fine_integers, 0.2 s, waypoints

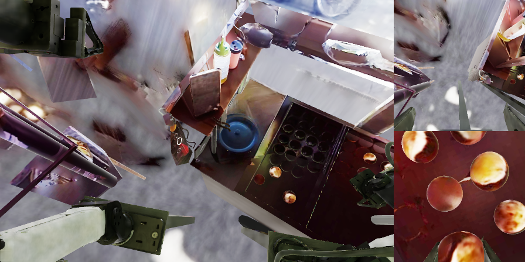R 243 -458 45, 24 -27 -93, -73 -68 0, 40. L 274 273 581, 45 -2 -90, 1 -100 3, 92. Camera 61 4 829, 36 15 -92, 17 -98 -9
24319,-45753,4481,27072,-11714,5004,3993,27355,27258,58146,30305,244,7115,9176

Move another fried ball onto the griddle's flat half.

24103,-46205,2584,26965,-12038,4888,3818,27374,27260,58172,30305,226,7140,9180
